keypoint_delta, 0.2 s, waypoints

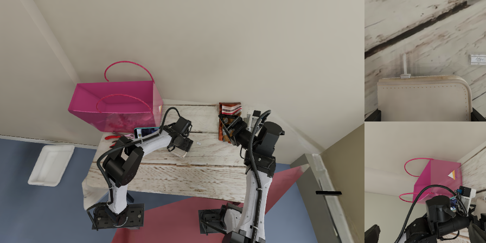R 163 618 411, -60 19 77, 35 94 4, 92. L 0 910 475, 23 92 33, 87 -5 -48, 81. Camera 944, 0 83 56, 100 0 0

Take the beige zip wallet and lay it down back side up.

R502502503509505508505506497 L503513508486503508508492506
